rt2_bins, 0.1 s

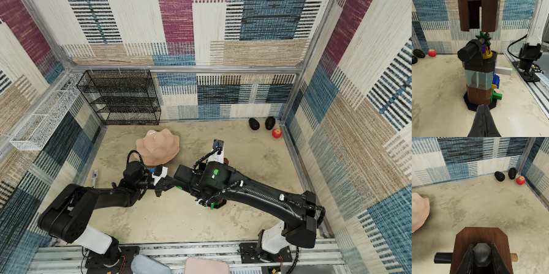R 236 -118 308, 83 -23 -50, -28 -96 -1, 20. L 238 41 155, -1 -100 -7, -100 1 -1, 0. Camera -132 -73 893, 64 -1 -77, -3 -100 -1

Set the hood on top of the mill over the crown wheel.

0 128 128 126 128 128 128 233 128 128 128 128 128 128 255
